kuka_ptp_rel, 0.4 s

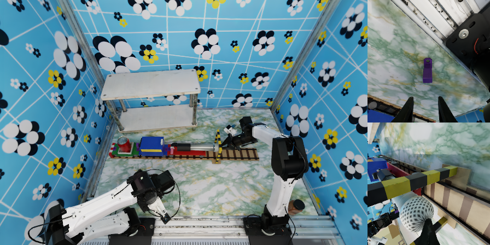R joints 5 116 79 -46 -49 9, 375 -142 76, 1 76 -65, -1 -65 -76, 0. L joints -57 57 45 -79 -8 81, 88 211 110, 11 9 -99, -67 74 -1, 34. Camera -115 62 894, 64 1 -77, 0 -100 -1

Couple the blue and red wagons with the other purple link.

R: GRIP(0.2)
L: PTP_REL {A1 1.54, A2 -0.69, A3 -5.42, A4 8.18, A5 -0.07, A6 1.39}
L: GRIP(34.7)
